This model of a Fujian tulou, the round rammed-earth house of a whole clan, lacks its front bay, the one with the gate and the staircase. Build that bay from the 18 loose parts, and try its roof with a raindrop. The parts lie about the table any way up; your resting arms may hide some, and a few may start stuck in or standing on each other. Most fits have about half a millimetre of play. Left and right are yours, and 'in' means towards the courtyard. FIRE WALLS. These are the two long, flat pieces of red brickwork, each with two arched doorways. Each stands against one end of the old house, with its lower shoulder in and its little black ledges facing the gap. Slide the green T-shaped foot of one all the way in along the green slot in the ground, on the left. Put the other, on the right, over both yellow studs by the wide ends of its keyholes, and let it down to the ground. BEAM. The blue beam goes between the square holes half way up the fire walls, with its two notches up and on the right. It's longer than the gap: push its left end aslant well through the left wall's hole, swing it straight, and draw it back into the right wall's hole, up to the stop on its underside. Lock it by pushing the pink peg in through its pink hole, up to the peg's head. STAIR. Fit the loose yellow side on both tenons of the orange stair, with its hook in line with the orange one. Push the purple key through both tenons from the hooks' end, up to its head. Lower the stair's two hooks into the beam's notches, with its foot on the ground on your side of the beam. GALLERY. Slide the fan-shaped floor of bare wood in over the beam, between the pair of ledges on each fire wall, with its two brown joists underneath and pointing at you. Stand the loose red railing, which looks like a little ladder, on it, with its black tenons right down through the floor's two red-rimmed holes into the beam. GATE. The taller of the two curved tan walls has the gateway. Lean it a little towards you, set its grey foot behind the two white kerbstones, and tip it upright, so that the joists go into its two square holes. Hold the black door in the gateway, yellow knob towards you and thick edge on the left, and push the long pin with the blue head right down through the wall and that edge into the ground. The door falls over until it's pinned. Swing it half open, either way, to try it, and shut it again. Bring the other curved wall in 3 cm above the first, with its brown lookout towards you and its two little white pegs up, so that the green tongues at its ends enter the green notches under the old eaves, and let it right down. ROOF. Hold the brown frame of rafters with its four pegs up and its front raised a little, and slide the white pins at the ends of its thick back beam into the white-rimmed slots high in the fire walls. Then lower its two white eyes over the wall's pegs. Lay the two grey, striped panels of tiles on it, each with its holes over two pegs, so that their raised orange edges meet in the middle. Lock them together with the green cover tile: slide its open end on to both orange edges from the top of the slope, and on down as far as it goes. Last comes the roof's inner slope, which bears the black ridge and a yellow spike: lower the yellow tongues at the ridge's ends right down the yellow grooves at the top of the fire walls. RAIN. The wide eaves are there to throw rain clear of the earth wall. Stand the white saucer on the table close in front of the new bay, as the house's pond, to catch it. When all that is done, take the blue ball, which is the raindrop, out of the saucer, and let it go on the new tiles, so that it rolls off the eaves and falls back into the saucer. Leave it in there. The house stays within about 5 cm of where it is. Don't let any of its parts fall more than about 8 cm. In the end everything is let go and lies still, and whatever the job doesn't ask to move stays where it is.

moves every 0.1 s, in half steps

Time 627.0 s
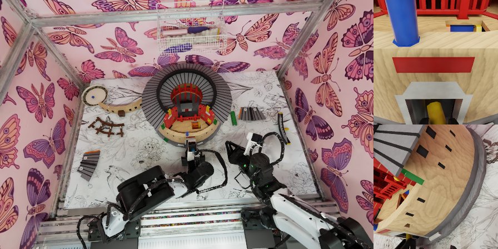C563 R540689324457534583571570508019 L502706330492525596600498508015

L494502498
L494502498
L494502500
L494500498
L496498499
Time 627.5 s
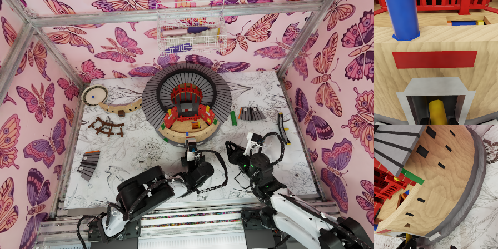C563 R540689324457534583571570508019 L501707330492526596600500508014

L498496499
L497494501503498499510
L497494501503498499510
L498496499503498499506
L500496500
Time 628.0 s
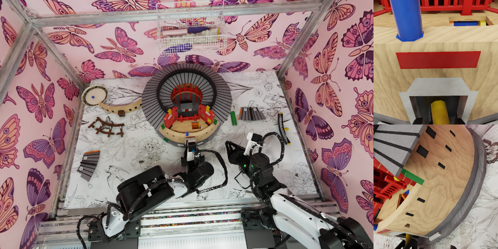C563 R540689324457534583571570508019 L501707330491526596600501509024

hold
hold
L500496489497502501500
L499494480496502505500
L499490470496502505500
